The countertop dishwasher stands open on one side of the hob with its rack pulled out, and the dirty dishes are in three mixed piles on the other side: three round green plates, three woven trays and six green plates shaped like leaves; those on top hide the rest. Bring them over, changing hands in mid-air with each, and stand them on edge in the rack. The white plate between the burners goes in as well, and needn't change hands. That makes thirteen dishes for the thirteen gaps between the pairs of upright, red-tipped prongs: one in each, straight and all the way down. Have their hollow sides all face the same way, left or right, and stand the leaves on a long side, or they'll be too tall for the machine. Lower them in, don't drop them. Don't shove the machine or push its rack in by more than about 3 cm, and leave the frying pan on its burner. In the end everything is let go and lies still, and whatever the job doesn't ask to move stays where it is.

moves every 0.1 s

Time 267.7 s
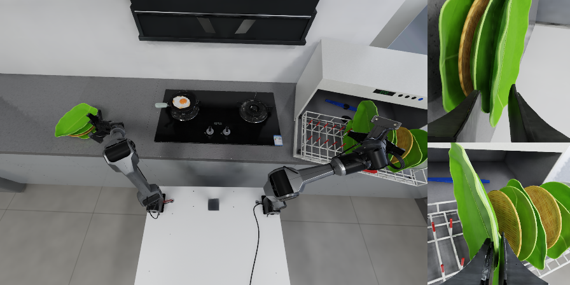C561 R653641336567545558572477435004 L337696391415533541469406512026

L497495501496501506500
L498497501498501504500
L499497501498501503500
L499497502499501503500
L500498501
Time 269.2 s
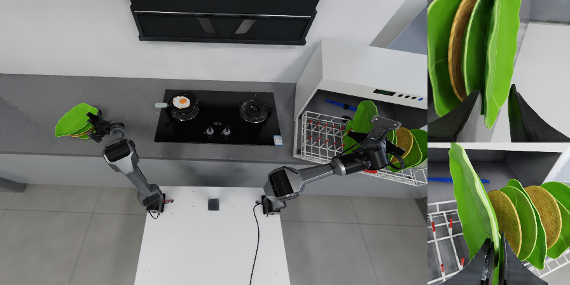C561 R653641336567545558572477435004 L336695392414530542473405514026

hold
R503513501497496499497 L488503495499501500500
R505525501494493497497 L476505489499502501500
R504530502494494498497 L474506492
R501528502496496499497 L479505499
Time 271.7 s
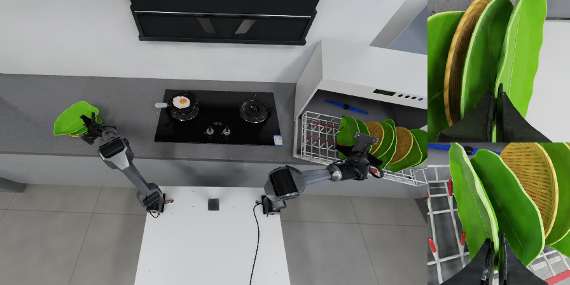C561 R657669338561551561577479440004 L324701392416532543473405518004

R496506501 L506465490502499502497
R496506501500498503497 L509460490503499502497
R496505501 L509461491503499502497
R496505501 L507471493
R496505501 L507476495
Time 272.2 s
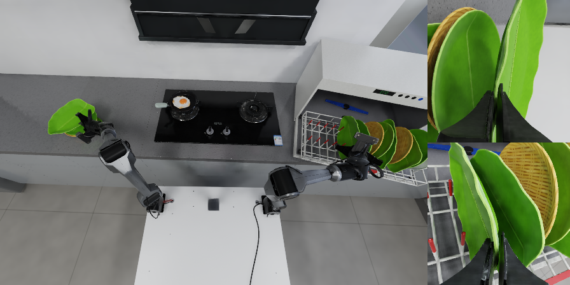C561 R657669338561551561577479440004 L326692388414531541474405516004

R496505501 L507478496
R496505501 L507477497
R496504502 L507478498
R496503502 L507479499
R496502502 L507480500502502500497
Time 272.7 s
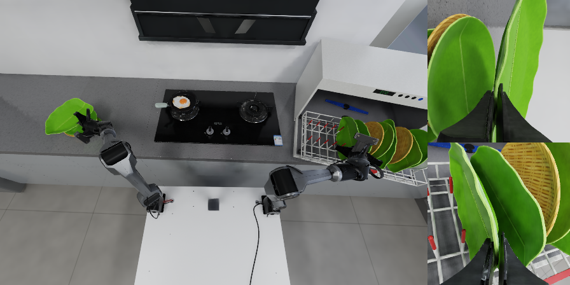C561 R657670337560552561578479440004 L327688386414530540474405516004

R496502502 L508480500502502500497
R496502502 L507481501502503500497
R496502502 L506484503503503501497
R496502502 L505486504503503501497
R496502502 L505488504503503501497
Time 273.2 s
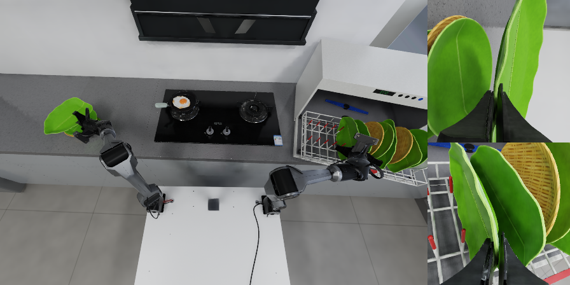C561 R657670337560552561578479441004 L327686385414531540474405516004

R496502503 L505488504502503501497
R497502502 L505488504502503500497
R498501502 L505488504502502500497
R498501502 L504488504502502501497
R498501501 L504487504503502501497
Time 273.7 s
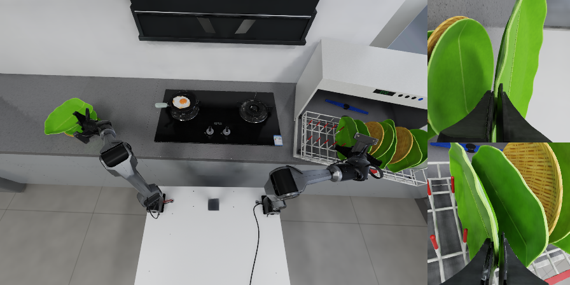C561 R656670337560552561578480441004 L328687385414531540473405516004

R498501501 L504486505503503501497
R498501501 L504486505503503501497
R498501501 L504487505503503501497
R498501501 L504487505503503501497
L504487505503503501497
L504487505503503501497
L504487505503502501497
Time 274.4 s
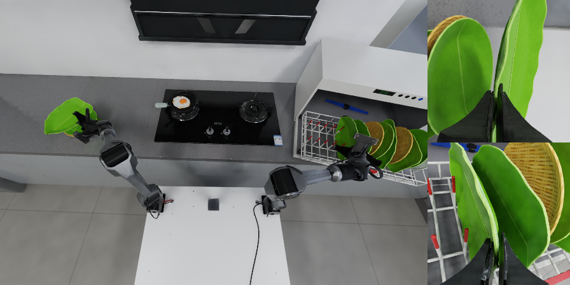C561 R656670338559552561578480441004 L328687385414531540474405516004

L504487505503502501497
R499500501501500500527 L514481513503507501497
R499500501501500500527 L524475523504511502497
R500500499500500500519 L533471530505515502497
R502500498 L538470533505516503497
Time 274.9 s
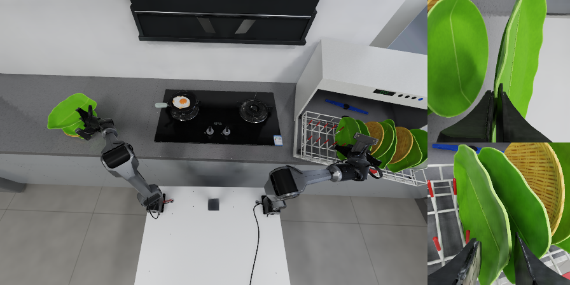C561 R656670338559551562578482441030 L333683391417529548476404516004

R497496492 L539471532504517502497
R491491487 L540473531504516502497
R484486482 L541475529504517502497
R480482479 L542475529504517502497
R471486486500498502510 L544476527503517501497
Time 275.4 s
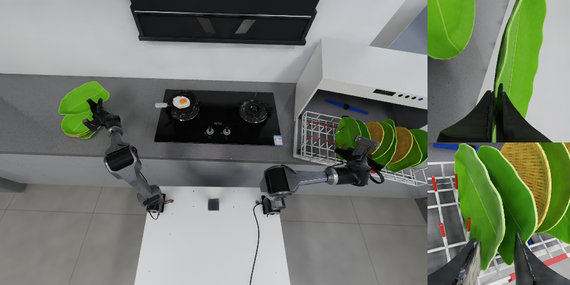C561 R651666332560552561578482440032 L348676402428526564482403518004

R464491494501497506510 L545478526503516501497
R460499507503495511506 L546479524503516501497
R460507515504495515500 L546480523503516500497
R462512520504494517500 L547481521503517500497
R463516523504494519500 L547482520502517500497
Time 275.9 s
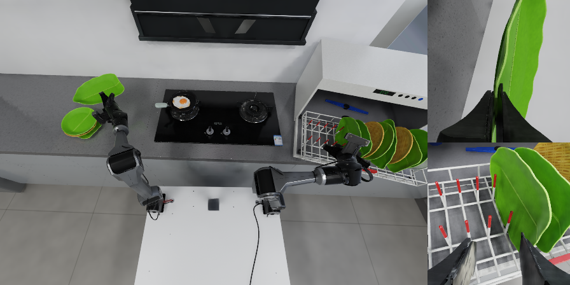C561 R635664336549555568583495444040 L365672411441524577487403520004

R464516525504493520500 L548483518502517500497
R464516526503493520500 L549484517502516500497
R464515526503493520500 L550484515502516499497
R463514525503493520500 L550485514502516499497
R463512524503493521500 L550486512501516499497
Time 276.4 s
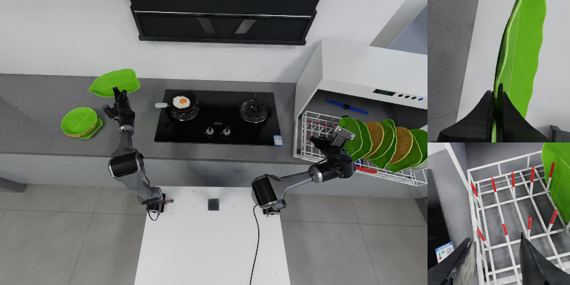C561 R620667347528559576586519453040 L383669417458524587492403523004

R462511524502492521500 L550487511501516499497
R461509523502492521500 L551488509501516499497
R460508523502492521500 L551488508501516499497
R460506522502491521500 L551489506501516499497
R459505521502491521500 L552489505501516498497
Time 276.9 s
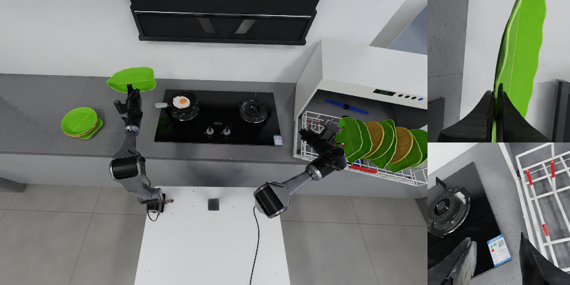C561 R604667357505559581583543464040 L402667421476525594498403525004

R458504520501490521500 L552490503501516498497
R457503519500490522500 L551490502501516498497
R456502517499490522500 L551490500500515498497
R456501516498490522500 L551490499500515498497
R456500514498489522500 L551490497500515497497
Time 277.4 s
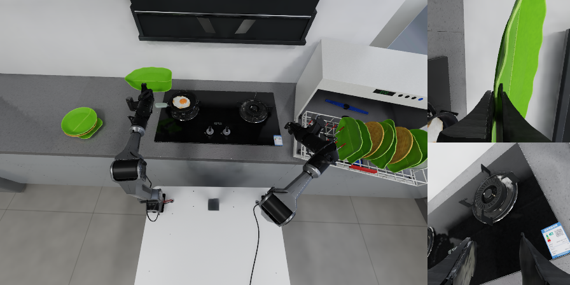C561 R585665363481554582574563476040 L422667421495527596505404527004

R456499512497489522500 L551491495500515497497
R455497510496489522500 L551491493500515497497
R455496509496489522500 L551491492500515497497
R455494507495488522500 L550491491500515498497
R455492506495488522500 L550491490500516498497
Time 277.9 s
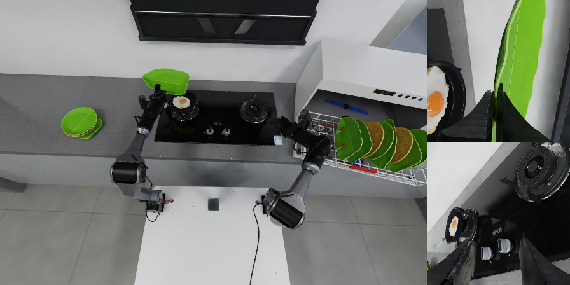C561 R567662367457547577557581483040 L441667419513530595511405528004

R454492505494488521500 L549491488500516498497
R453491504494488521500 L549491486500516498497
R454493507494489519500 L549491484499515497497
R456495509495491517500 L550491483499515497497
R471498509496494511500 L549491481499515497497
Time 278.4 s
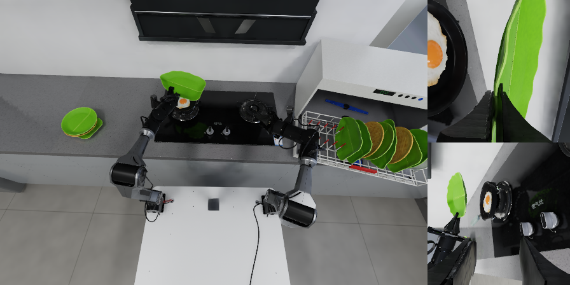C561 R549659369436538567538591485040 L459667413531532589520406527004

R486501506497497506500 L548490480499515497497
R495503504498498503500 L547489479499515496497
R497503503 L546488477499515496497
R498503503 L546487476499515496497
R498503503 L545486475500515497497
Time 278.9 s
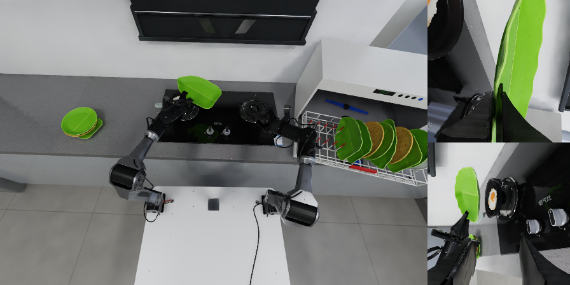C561 R547659370435537566536592484040 L476668404547536581527407525004

R498503503 L545485473500515497497
R498503503 L544483472500515496497
R498503503 L542481471500515496497
R498503503 L541480470500515495497
R498503502 L540479469500515495497
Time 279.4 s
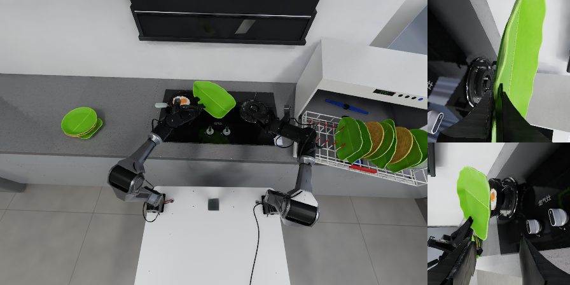C561 R547659370434537566535592484040 L491667393561538569534408520004

R498503502 L538479469500514495497
R497503502 L529481476501511496497
R497503502 L524481479500509495497
R498503502 L521481481500508495497
R498503503 L521481481500508494497
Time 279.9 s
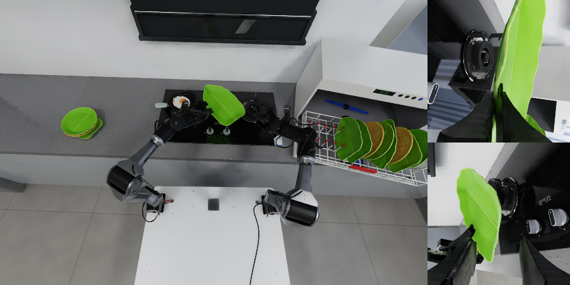C561 R547659370435537566535592484040 L501665385569539561539409514004

R498503502 L519481482500507494497
R497503502 L516482486500505494497
R498503502 L511486491499503494497
R498503502 L508490495498502494497
R498503502 L506492497497501495497
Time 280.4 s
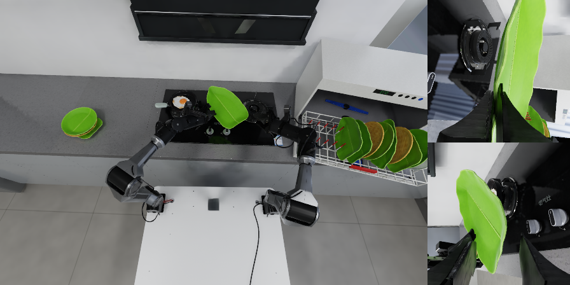C561 R547659370435537566535592484040 L503665382572539558540409512004

R497503502 L505495498497501495497
R497503502 L505497499496500495497
R498503502 L505498500496500495497
R498503502 L505497500496500495497
R498503501 L505497500496500495497
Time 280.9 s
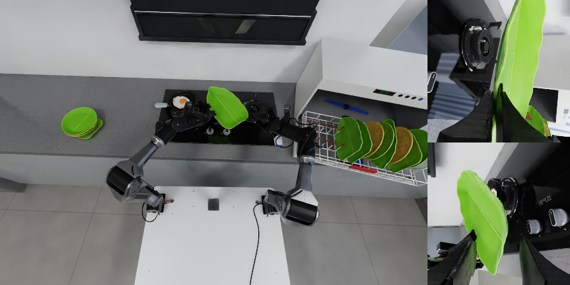C561 R547659370434537566535592483040 L503665381571540558540409513004

R498502501 L505497499496501495497
R498502501 L506497499496501495497
R498502501 L506497499497501495497
R498502501 L506496500497500495497
R498502501 L506496500497500495497
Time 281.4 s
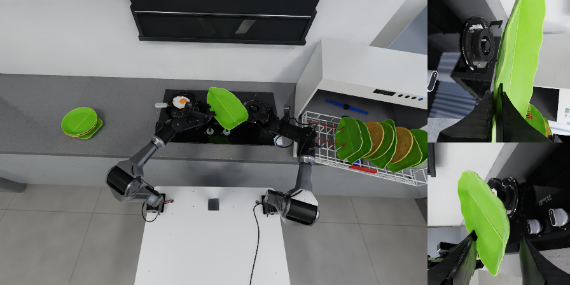C561 R547659370434537566535592483040 L503665381572540557541410513004

R499502501 L505496500497500494497
L505496500497500494497
L505496500497500494497
L505495500497500494497
L505495500497500495497
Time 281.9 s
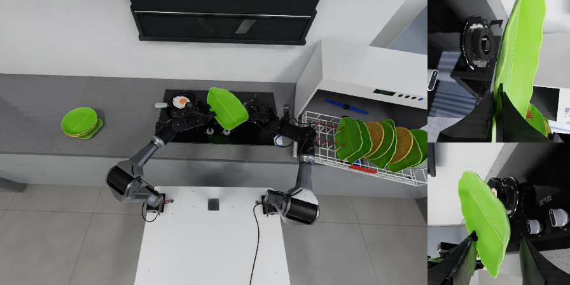C561 R547659371434536565535592484040 L504666381572540557541409513004

L505495501497500495497
L505495501497500495497
L505494500497500494497
L505494500497500494497
R493511502500501502500 L505494500497500494497
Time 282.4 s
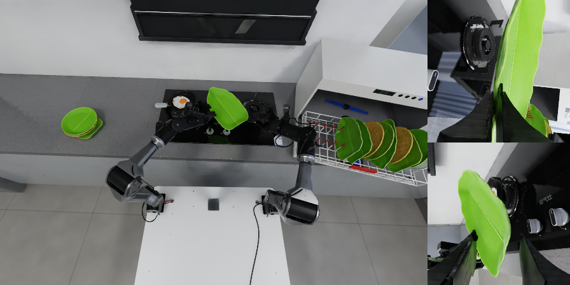C561 R546660370433536565534592484040 L503666381572540557541410513004

R489519504500501504500 L505494500497500494497
R488522507500503504500 L505495501497500494497
R493513506501503503500 L505495501497500495497
R494506508502503501500 L505495501497500495497
R493502509 L505495500497500495497
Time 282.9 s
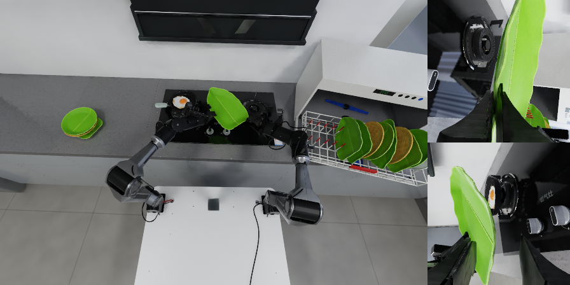C561 R542666372432534565530594483040 L504666381572540557541410513004

R495502507 L505495500497500494497
R495502507 L505494500497500494497
R495502506 L505494501497500494497
R495502506 L505495501497500495497
R495501506 L505494500497500495497
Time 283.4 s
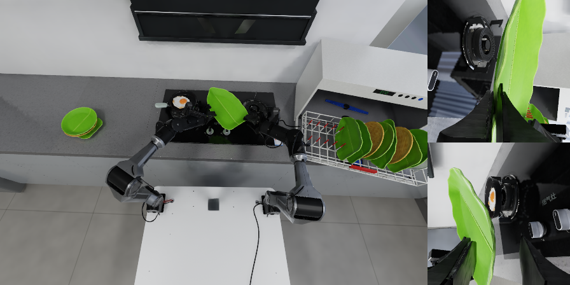C561 R539668375432533566529594483040 L504666381572540557541410513004

R495500506 L505495500497500494497
R495500507 L505495501497500494497
R497499505 L505494500497500494497
R499497503 L505495501497500495497
R500495501 L505495501497500495497
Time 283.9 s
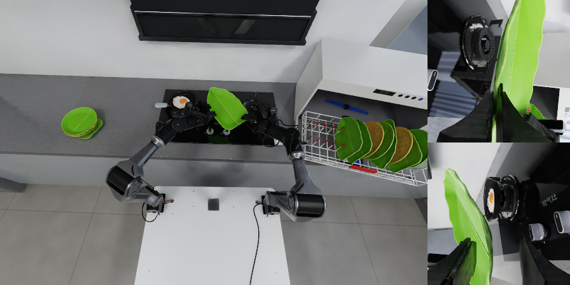C561 R537669377433534566529594482040 L504666381572540557541409512004

R500495501502500499460 L505495501497499494497
R500495501502500499460 L505495501497499494497
R501495500502500498475 L505495501497500494497
R501496500502500498495 L504493501497499494497
R501497500 L505492501498500494497
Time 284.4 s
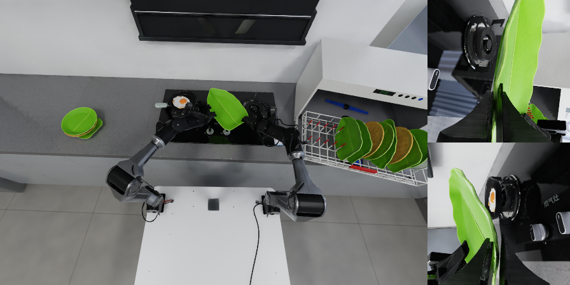C561 R537669377432533566530594483005 L504667381572541556541410514004

R501497500 L505492501498500494497
R502497500 L504491501498500495497
R502497500 L505492501498500495497
R501497500 L505491501498500495497
R501497499 L505491501499500495497
